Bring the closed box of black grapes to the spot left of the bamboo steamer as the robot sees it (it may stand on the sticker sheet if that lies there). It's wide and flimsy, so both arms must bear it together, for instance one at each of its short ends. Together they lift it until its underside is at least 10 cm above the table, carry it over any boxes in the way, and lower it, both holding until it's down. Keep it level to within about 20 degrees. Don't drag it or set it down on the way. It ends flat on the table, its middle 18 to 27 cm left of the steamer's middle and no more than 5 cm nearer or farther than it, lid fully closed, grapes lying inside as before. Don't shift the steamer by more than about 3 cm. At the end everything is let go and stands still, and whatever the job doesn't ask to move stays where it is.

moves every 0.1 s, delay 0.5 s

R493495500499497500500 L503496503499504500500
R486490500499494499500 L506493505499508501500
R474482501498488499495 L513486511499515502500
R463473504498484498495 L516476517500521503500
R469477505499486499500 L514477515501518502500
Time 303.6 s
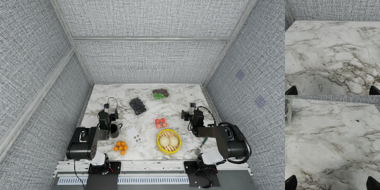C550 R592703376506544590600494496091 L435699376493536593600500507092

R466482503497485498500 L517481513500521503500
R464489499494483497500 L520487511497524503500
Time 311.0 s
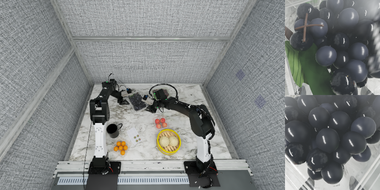C550 R508699381436573524537502593047 L471698399570571502505498400070

R485463495508496507500 L518475477496504494500
R485469498508497507500 L518481480496504494500
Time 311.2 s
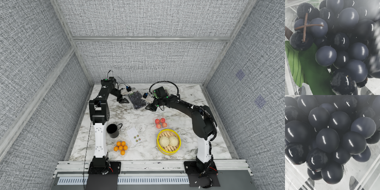C550 R508690380435572525537501593047 L471691398570571502505499400070

R485469499508496507500 L518481481497504494500
R485468500508497507500 L518481482497504494500
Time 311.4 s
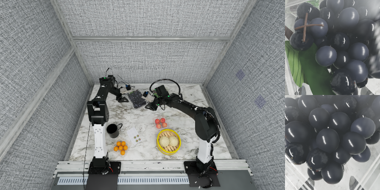C550 R507684377435571525537501593047 L471683394570571503505499400070

R485468500509496507500 L518480482497504494500
R485467501509496508500 L518479483498504494500
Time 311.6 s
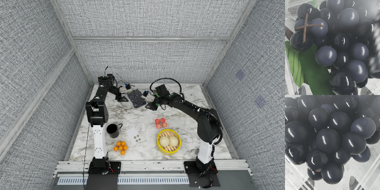C550 R507683376435571525537501593047 L471682394570571503505499400070

R485468501509496508500 L518479483498504494500
R485466498510500508500 L518480478498506495500
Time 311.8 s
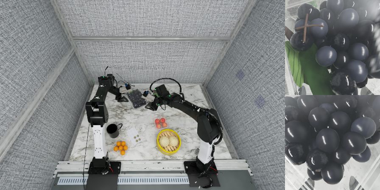C550 R507683376435572525537502593047 L471683393570571502505498400070

R486464495511504509500 L519480472499509495500
R487463483511509510500 L520480461499513495500
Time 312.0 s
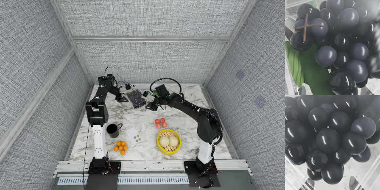C550 R507683376435572524537502593047 L471683393570571502505498400070

R489460475511513511500 L522479451499515496500
R491458470512515512500 L523477446500517496500
R492458470512516513500 L522476445500517496500
R492460475512516513500 L520478448500517497500
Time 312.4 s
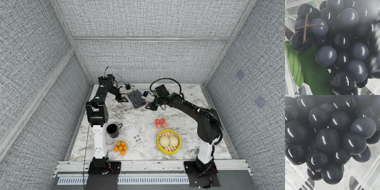C550 R507684373436573525539502592047 L471684392570571500503497400070

R493463476511516513500 L519481448499516497500
R493466476511517512500 L518483447499516498500
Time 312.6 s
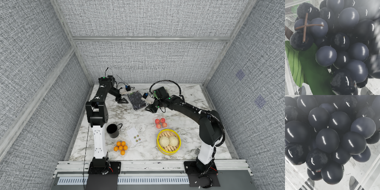C550 R507684366438573529545503590047 L473684387570571496497496400070

R494467476510517513500 L517484446499516498500
R495467476510518513500 L516483446498516499500
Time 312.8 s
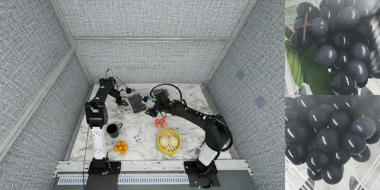C550 R508683358440573533550502587047 L474683381570571491491497400070

R496467476510518513500 L515483445498516499500
R497468477510518513500 L514484446498516499500
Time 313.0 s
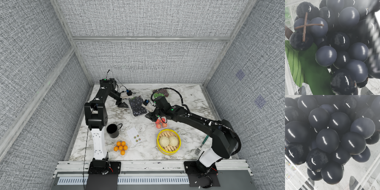C550 R508682353441572536554501584047 L475683377570571489487497401070

R497470476509518513500 L513485445497515499500
R499472475508519513500 L514485445497516499500
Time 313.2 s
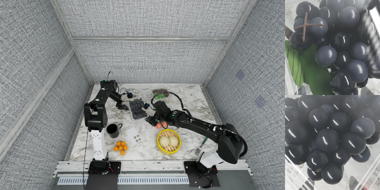C550 R508682346444573540559501581047 L477683371569571485481497402070

R500475477507519512500 L513485447497515499500
R501479477506519512500 L513487448498515499500
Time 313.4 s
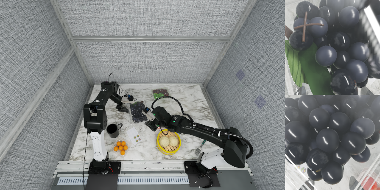C550 R507682337446572545564500577047 L478683365567571480474498404070

R501482476506518512500 L513490449498514499500
R501484480506517512500 L512491453498513498500
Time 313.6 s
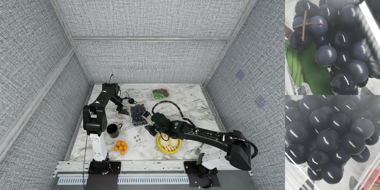C550 R507681332448570548567500574047 L479683361566572477470498405070

R499490482506516512500 L512498457499513498500
R497495482505515513500 L512504461500512497500
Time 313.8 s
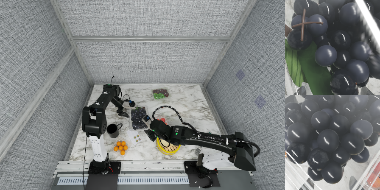C550 R506680324450569552572500569047 L481683354563572473462498407070

R496501484505514512500 L512508464500511497500
R495512490505512510500 L510515471501509497500
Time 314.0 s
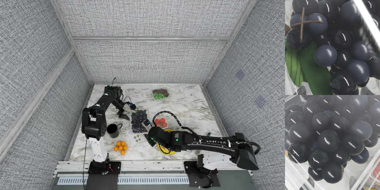C550 R506680318451568554574500567047 L482683350561573470459498409070

R493520496505509510500 L509522478502507497500
R491522499505507510500 L507525482501505497500
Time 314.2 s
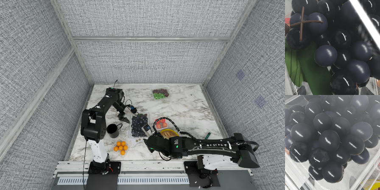C550 R505681312451567556576502564047 L483685345559573467453498412070

R492524504505506509500 L506527484500504497500
R492523507505505509500 L506529486498503497500
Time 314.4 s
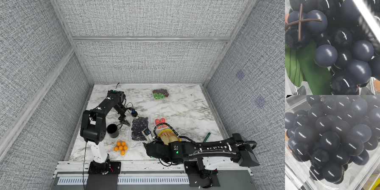C550 R504683305451566558578503562047 L485689339557573463448497415070

R493516510505505509500 L505524488497502497500
R497515512505505507500 L504522484493502498500
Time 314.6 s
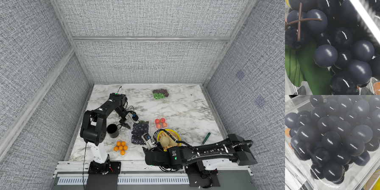C550 R504688303452565559579504561047 L485693337556573462446498416070

R500512512506504505500 L503517481491501499500
R502510512506504504500 L502513479490501499500
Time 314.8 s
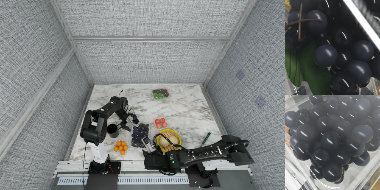C550 R503695301453566558579503561047 L485699336556574462445499417070

R503509511505504503500 L502512481491501499500
R503508511505504502500 L501511482492502500500
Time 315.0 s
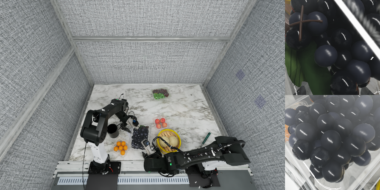C550 R503703301453566558579503561047 L485705336556574463445501417070

R504505511505504502500 L501508483492502500500
R505504509504503501500 L501505486493501500500
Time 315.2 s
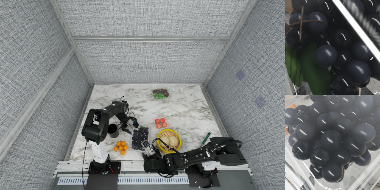C550 R503706301453566558579503561047 L485708336556574463445501417070

R506502508504503500500 L500503488495501500500
R507502507504502499500 L499502490496501500500
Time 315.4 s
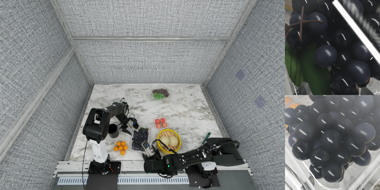C550 R503709301453566558579503561047 L485711336556574463445500417070

R508503506503501498500 L498502492497501501500
R510504505503501497500 L497503494497501501500
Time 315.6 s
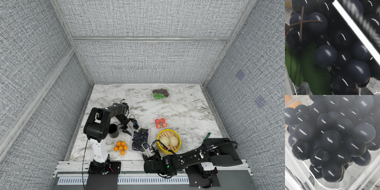C550 R504711301453566558579503561047 L485713335556574463445500417070

R511506504502501497500 L497504496498501501500
R511506504502501496500 L497504497
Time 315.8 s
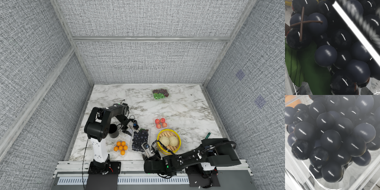C550 R504712301453566558579503561047 L485714335556574463445500417070

R511505505503501497500 L497503497
R510503506503501497500 L497502497
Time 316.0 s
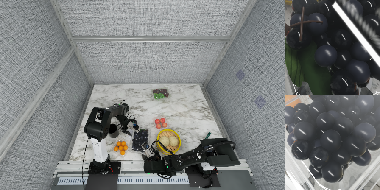C550 R504713300453566558579503561047 L485714335556574463444500417070

R510502506503501497500 L497502497
R509501506503501497500 L497502497
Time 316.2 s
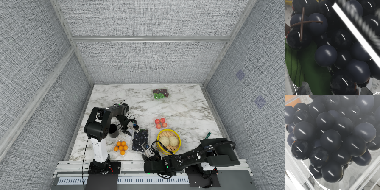C550 R504713300453567558579502561047 L485715335556574463444500417070

R509501506503501498500 L497501497
R508501505503501498500 L497501497
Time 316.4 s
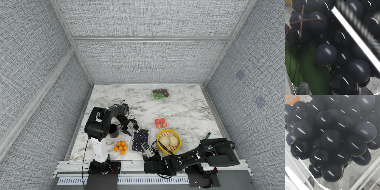C550 R504713300454567558579502561047 L485715335556574463444500417070

R506499504503501498500 L498500497
R502497504 L498500497
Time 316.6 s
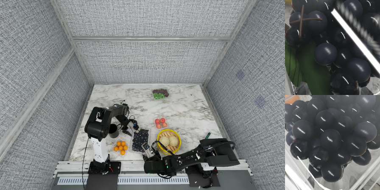C550 R504714300454567558579502561047 L485715335556574463444500417070

R502497503 L498500497
R502497503 L498500497
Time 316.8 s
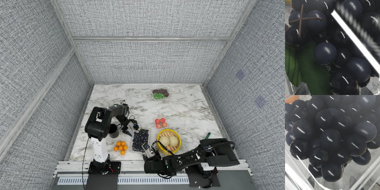C550 R505715300454568558579501561047 L485715335555574462444499417070

R501497502 L498500497
R501497502 L498500497
